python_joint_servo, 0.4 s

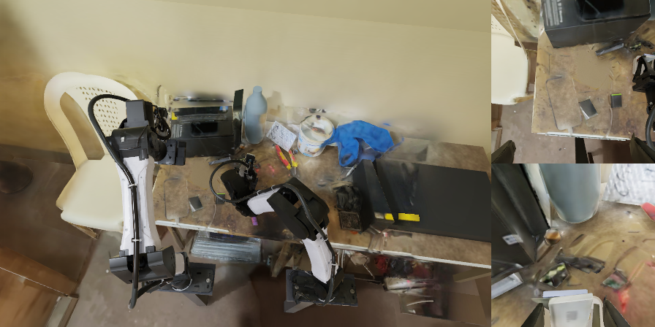R joints 49 122 59 27 47 37, 411 51 39, 92 -6 -40, -13 -98 -15, 44. L joints 12 78 99 -83 6 10, 282 275 303, 48 0 -88, 1 -100 1, 92. Camera -150 32 970, 53 2 -85, 7 -100 2
right.servo_j([0.849, 2.124, 1.032, 0.474, 0.822, 0.637])
right.gripper.move(0.044)
left.servo_j([0.218, 1.362, 1.735, -1.457, 0.112, 0.179])
left.gripper.move(0.092)

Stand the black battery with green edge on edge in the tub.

right.servo_j([0.870, 2.045, 1.010, 0.428, 0.837, 0.658])
left.servo_j([0.148, 1.373, 1.669, -1.446, 0.078, 0.121])
left.gripper.move(0.061)
